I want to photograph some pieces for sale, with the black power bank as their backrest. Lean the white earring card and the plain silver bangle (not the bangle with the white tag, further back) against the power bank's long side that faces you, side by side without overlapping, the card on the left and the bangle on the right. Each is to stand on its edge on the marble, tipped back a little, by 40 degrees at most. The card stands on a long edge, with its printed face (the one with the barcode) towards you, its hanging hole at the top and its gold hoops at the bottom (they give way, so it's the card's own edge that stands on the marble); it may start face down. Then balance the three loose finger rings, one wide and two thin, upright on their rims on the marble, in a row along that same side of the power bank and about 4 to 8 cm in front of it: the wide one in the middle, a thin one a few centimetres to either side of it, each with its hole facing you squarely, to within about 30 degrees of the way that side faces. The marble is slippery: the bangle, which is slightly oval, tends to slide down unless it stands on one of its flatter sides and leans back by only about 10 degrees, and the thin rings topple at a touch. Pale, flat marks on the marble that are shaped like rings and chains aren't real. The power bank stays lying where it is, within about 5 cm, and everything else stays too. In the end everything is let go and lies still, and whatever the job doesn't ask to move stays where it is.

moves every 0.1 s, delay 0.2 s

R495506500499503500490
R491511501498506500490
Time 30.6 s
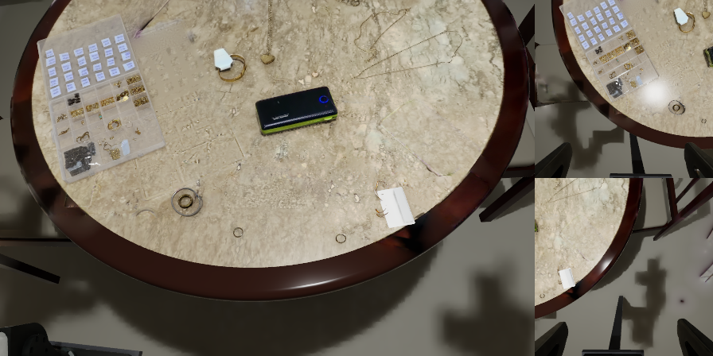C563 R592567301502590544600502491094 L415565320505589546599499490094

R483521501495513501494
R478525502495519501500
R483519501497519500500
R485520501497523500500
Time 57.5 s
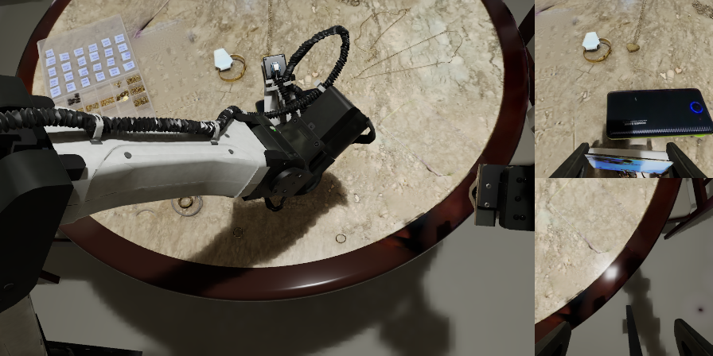C563 R571612300506588548599500489089 L496624341486556582599500517064

L492515501504495503500
L492513502504495502500
L492511502505495502500
L492510502505495502500
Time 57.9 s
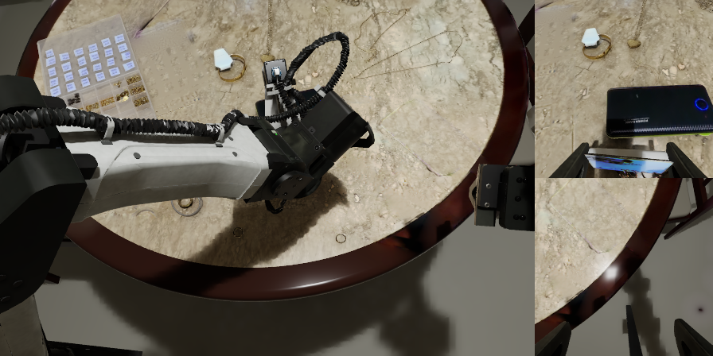C563 R571612300506588548599500489089 L496626341486556581599501517064

L492510502505495502500
L492510502505495502500
L492510502505495502500
L493508501504496502500
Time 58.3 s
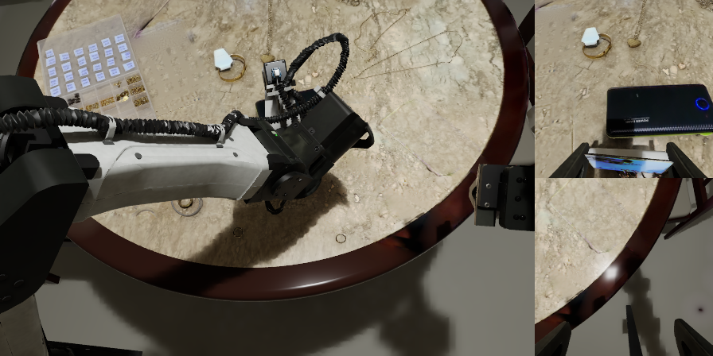C563 R571612300506588548599500489089 L496626341485556582599501517064

L496503501503497501500
L499498501503498500500
L500497501
hold
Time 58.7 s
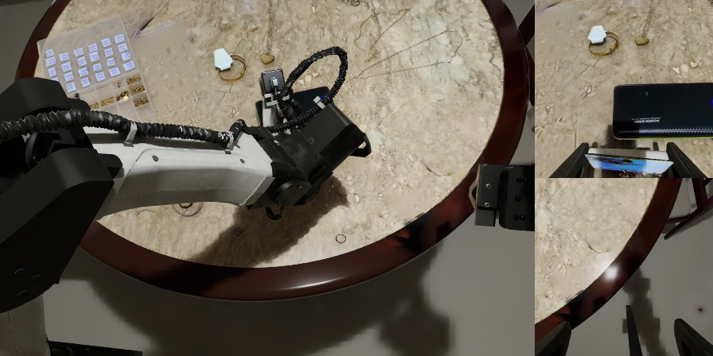C563 R571612300506588548599500489089 L494629341481553583598502521064

hold
hold
hold
L500503503
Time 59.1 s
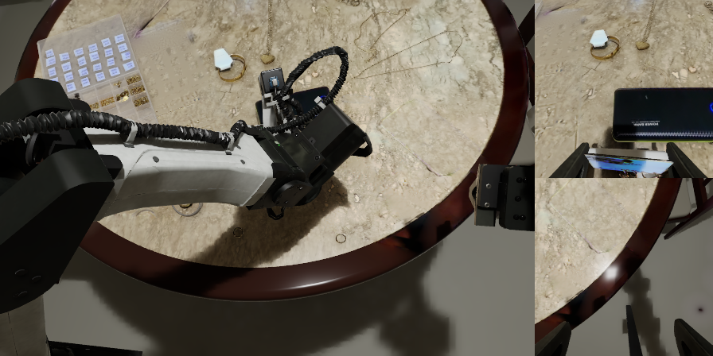C563 R571612300506588548599500489089 L494628341481552583598502521064

L500506506
L500507508
L500506510
L501504511501501500500
L500503512
L499502512
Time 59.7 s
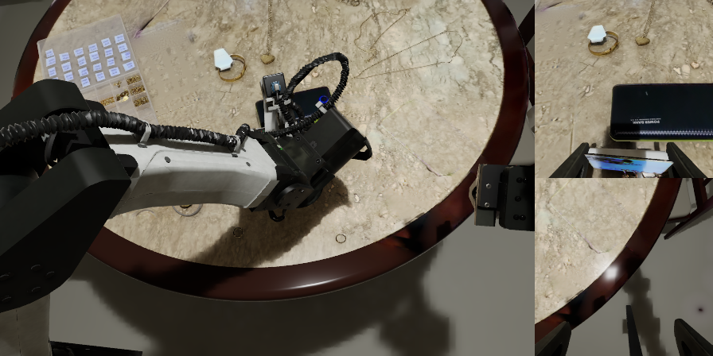C563 R571612300506588548599500489089 L495631342481552584598502521064

L497501512
L497501511
L497500509
L497500508
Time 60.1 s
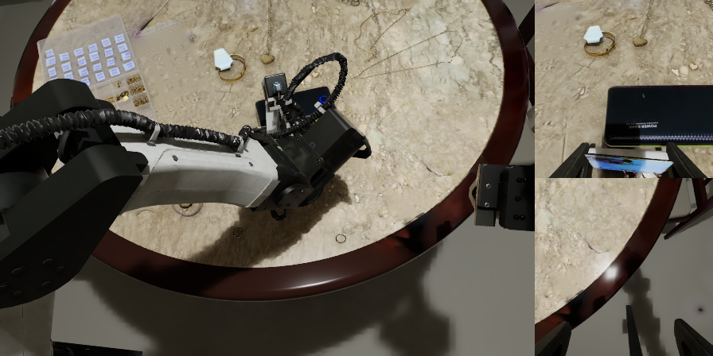C563 R571612300506588548599500489089 L495632343482551584598501521064

L498499507
L497499507
L497499507
L498500506
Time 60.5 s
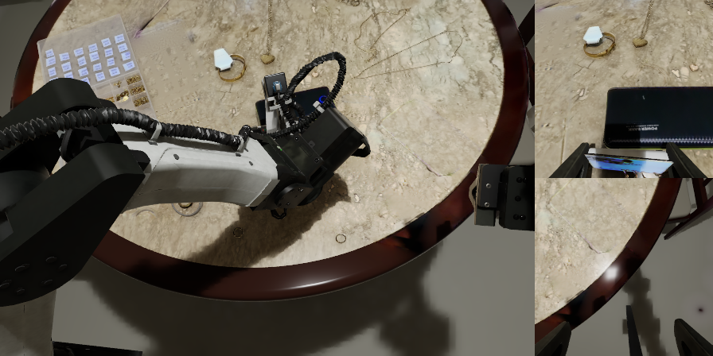C563 R571612300506587548599500489089 L495632344481550584598502521064

L501500503
L502500501
L502500501
L502500501
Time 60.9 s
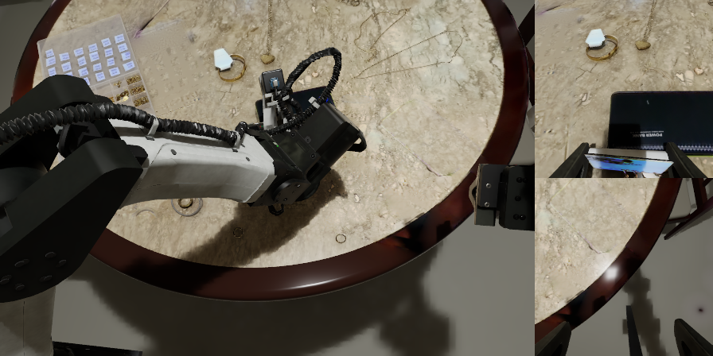C563 R571612300506587548599500489089 L494632345481550584598503521064

L502500501
hold
hold
hold
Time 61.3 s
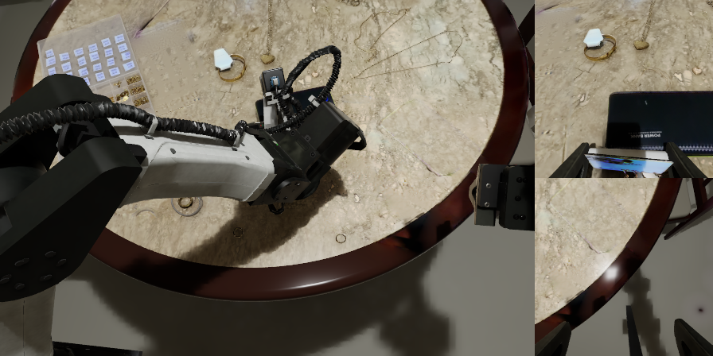C563 R571612300506587548599500489089 L494632345482551584598502520064

hold
hold
L500500499500500500514
L500500499500500500514
L499500499500500500508
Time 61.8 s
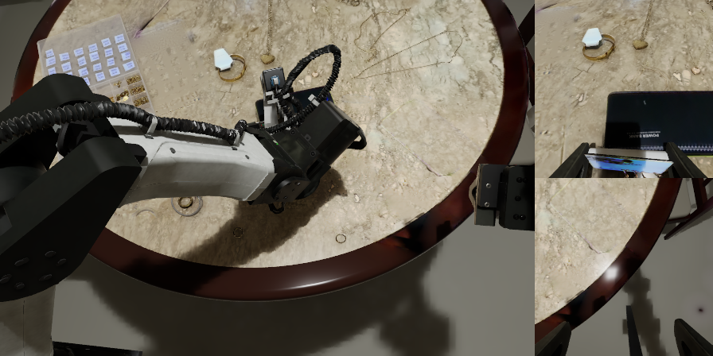C563 R571612300506587548599500489089 L494632345482551584598502520069

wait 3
L500498497
L500496495
L501491489
L503486483
L500482479
L499478475
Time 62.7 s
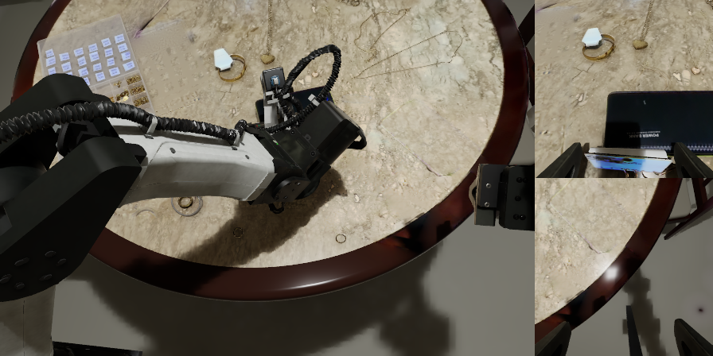C563 R571612300506587548599500489089 L494632345482551584598502520077

L494476476495503498500
L486479477489507496500
L480486478483510496500
L480492478480513497500
